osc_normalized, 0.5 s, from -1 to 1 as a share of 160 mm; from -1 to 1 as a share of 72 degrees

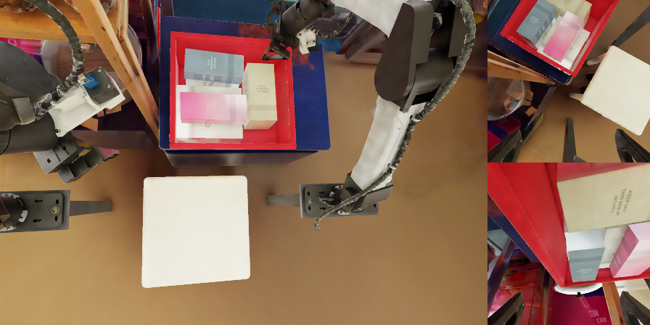R 425 -195 622, 1 42 -91, -99 13 5, 93. L 128 151 812, 25 -42 -87, -87 -50 0, 93. Camera 10 -2 1257, 14 -18 -97, -3 -98 18

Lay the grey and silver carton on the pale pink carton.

[0.142, -0.368, 0.248, 0.003, -0.017, -0.117, -1.00, 0.000, 0.000, 0.000, 0.000, 0.000, 0.000, -1.00]
